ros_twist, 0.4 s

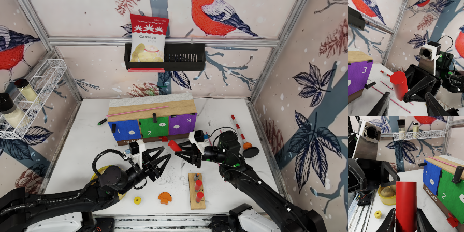R 219 -63 267, 18 98 -9, 98 -19 -8, 27. L 190 -10 297, 57 -80 19, -79 -47 38, 46. Camera -116 -31 883, 63 -2 -77, -1 -100 2

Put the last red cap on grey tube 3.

right_twist: {linear: {x: 0.000, y: 0.000, z: 0.003}, angular: {x: 0.01, y: -0.02, z: 0.00}}
right_gripper: {position: 0.000}
left_twist: {linear: {x: 0.001, y: 0.000, z: 0.002}, angular: {x: 0.00, y: 0.01, z: 0.00}}
left_gripper: {position: 0.047}
